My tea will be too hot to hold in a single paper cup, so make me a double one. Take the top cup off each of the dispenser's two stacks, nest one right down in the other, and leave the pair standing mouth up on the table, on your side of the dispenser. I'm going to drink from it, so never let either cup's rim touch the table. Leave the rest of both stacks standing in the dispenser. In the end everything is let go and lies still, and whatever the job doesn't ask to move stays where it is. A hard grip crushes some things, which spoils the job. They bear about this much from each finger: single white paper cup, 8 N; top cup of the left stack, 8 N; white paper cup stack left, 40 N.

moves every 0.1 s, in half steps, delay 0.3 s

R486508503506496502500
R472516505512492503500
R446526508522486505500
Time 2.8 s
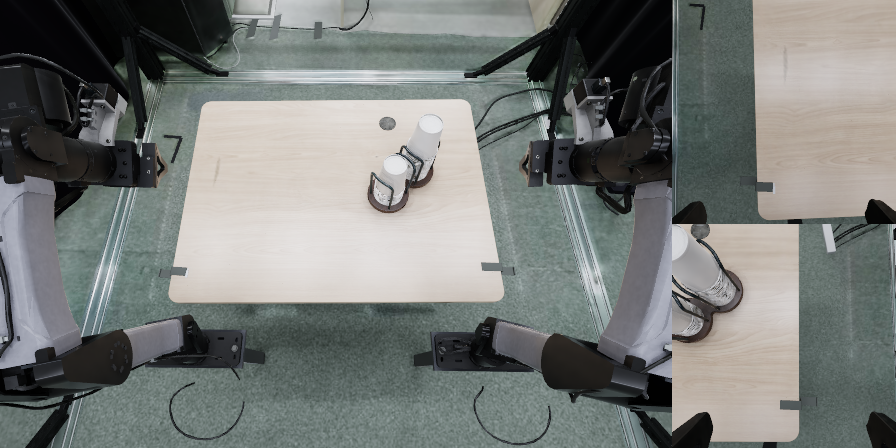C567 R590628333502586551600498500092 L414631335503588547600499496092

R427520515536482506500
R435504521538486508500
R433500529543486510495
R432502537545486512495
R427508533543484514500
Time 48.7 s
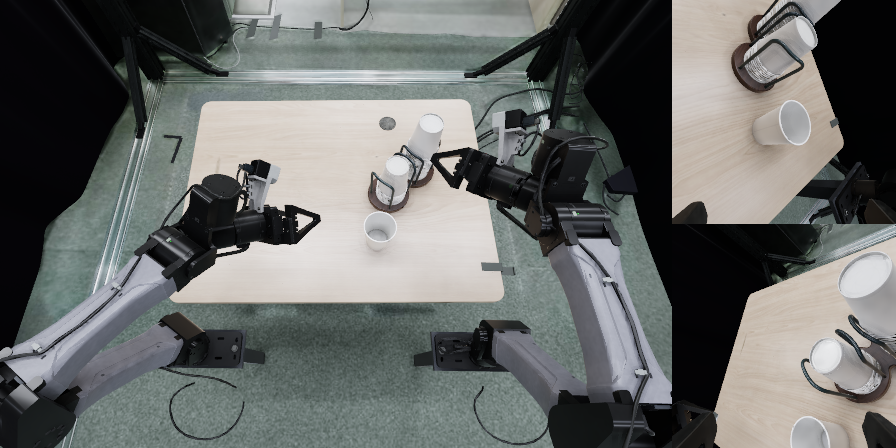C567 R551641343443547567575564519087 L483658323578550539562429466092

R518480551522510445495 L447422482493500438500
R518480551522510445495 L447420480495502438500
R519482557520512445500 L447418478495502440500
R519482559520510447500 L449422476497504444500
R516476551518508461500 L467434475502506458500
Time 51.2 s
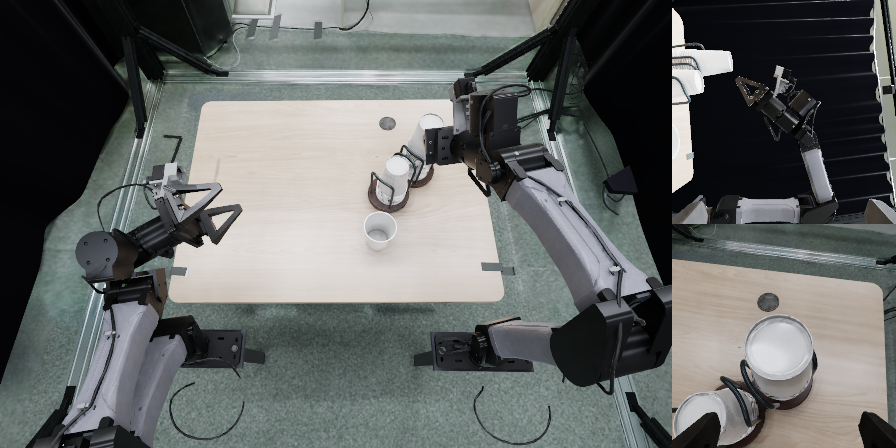C567 R555650367488566574599500516083 L456632321587490548494401489092

hold
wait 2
R498512508496500500500
R495522516494500498500
R491536530490500498500
R490538535490500498500
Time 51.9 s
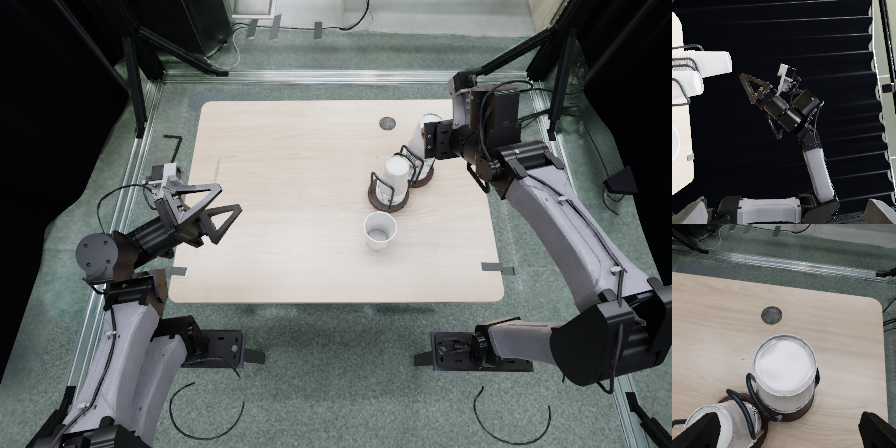C567 R555648368487564576599500516083 L456632321587489548494401488092

R489532533490500498500
R493520522494500498500
R493514516496500500492
R495514512496500500492
R497516514496500498495
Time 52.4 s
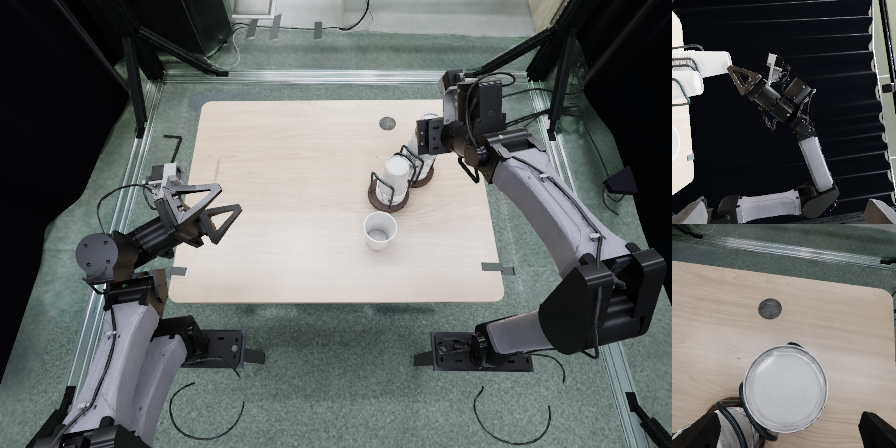C567 R553656374489569571599500516083 L456632321587489548494401488092

R497516514
R497514512496500500500
R497512512
R497512512496500500500
R498510508
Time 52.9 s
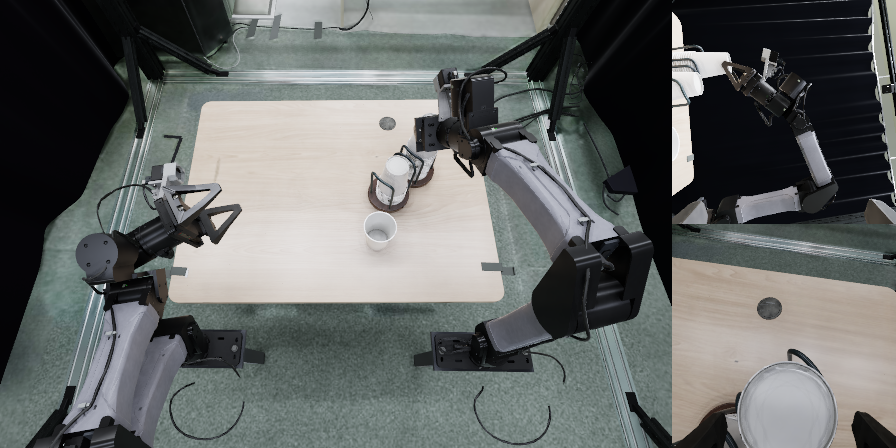C567 R552659377489571569599499516075 L456632321587489548494401488092

R498506504
R500504500
hold
R500504498
R500504498
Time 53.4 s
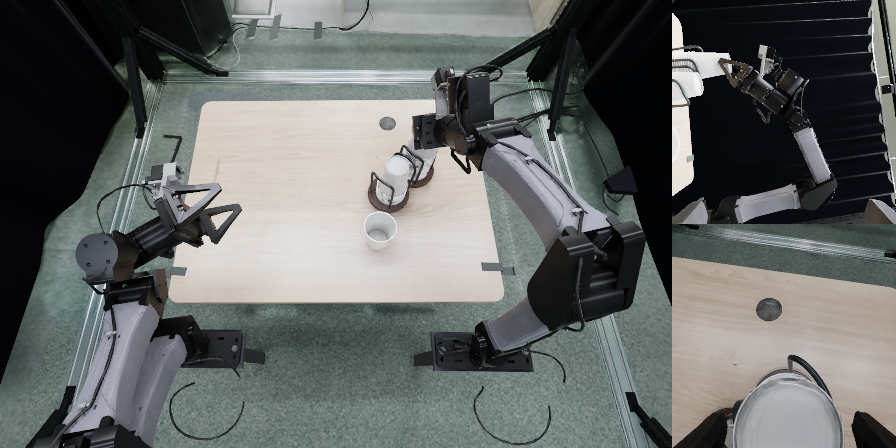C567 R552660379489572569599499516075 L456632321587489548494401488092

R500504498
R500504498
R500504496
R500504496
R500504496
R500504496
R500504496
R500504498
R502504498
R502504498
R502504498
R502504498
R502504498
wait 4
R500500500500500500481
R500500500500500500481
R500500500500500500490
hold
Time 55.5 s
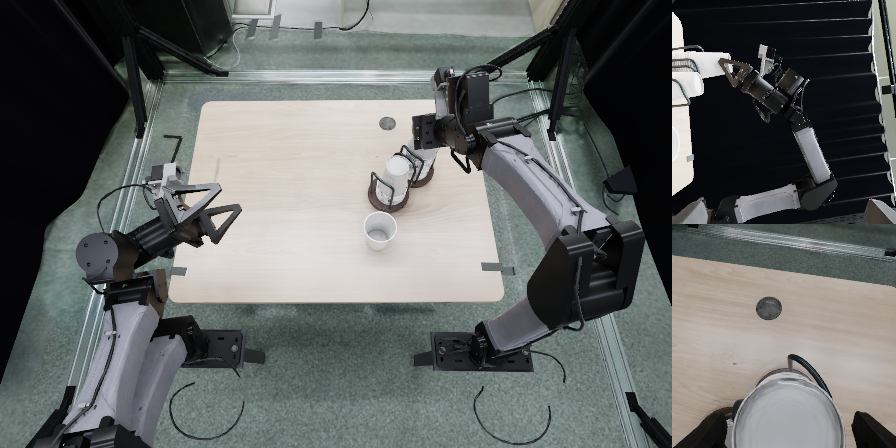C567 R552660379489572568599499516070 L456632321587489548494401489092

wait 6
R500482498 L502500500
R500464496 L506500500
R500436496 L510500500
R500416496 L512500501
R500400496 L516498499
